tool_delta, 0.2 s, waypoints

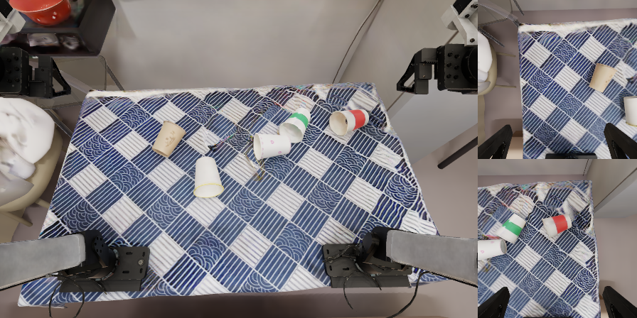R 347 316 311, -2 89 45, 100 2 0, 95. L -359 320 301, -1 90 44, 100 1 0, 95. Camera 617, 1 89 45, 100 -1 0

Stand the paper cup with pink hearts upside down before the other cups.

R499495502500499503493
